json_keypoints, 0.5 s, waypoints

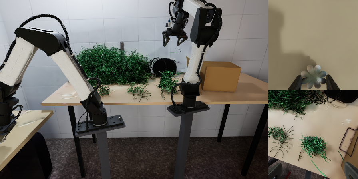R 273 -266 370, 47 3 -88, 3 -100 -1, 94. L 80 636 44, 10 35 -93, 98 -20 3, 38. Camera -587 265 471, 88 -29 -38, -32 -95 -1
{"right": {"points": [216.7, -269.2, 476.5, 270.7, -209.1, 371.1, 274.4, -323.0, 369.6]}, "left": {"points": [68.0, 593.8, 155.6, 108.5, 630.5, 44.9, 51.5, 641.9, 43.1]}}

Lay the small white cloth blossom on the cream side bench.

{"right": {"points": [216.6, -269.2, 476.5, 270.6, -209.1, 371.1, 274.2, -323.0, 369.6]}, "left": {"points": [64.3, 605.4, 129.6, 101.4, 648.5, 20.2, 44.8, 658.1, 19.8]}}
